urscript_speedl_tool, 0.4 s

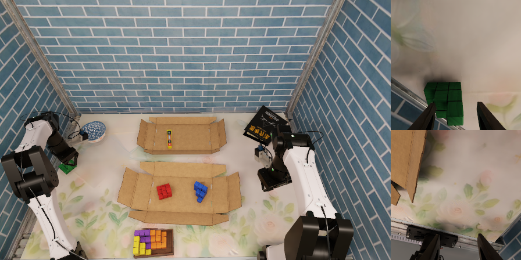R 260 726 352, 0 100 -2, 94 1 35, 44. L -536 846 528, 0 100 -1, 81 0 -59, 51. Camera 895, 0 77 64, 100 0 0

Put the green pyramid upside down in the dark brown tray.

speedl(in_tool([0.000, 0.000, 0.000, 0.00, 0.00, 0.00]), a=5) # right
rq_move(135) # right
speedl(in_tool([0.000, 0.003, -0.005, 0.00, 0.01, -0.01]), a=5) # left
rq_move(110) # left
